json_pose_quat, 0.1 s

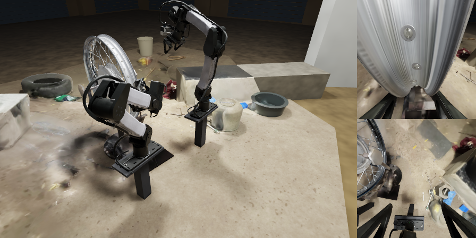R 275 -289 557, 48 2 -88, 4 -100 0, 92. L 200 83 388, 94 -16 -29, -18 -98 -3, 62. Camera -580 714 904, 53 -66 -53, -78 -62 0
{"right": {"position": [0.275, -0.289, 0.557], "rotation": [0.004, -0.969, -0.018, -0.247], "gripper": 0.092}, "left": {"position": [0.200, 0.083, 0.388], "rotation": [0.041, 0.798, -0.082, 0.595], "gripper": 0.062}}

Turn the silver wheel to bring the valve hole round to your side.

{"left": {"position": [0.206, 0.082, 0.442], "rotation": [0.048, 0.798, -0.054, 0.598], "gripper": 0.052}}
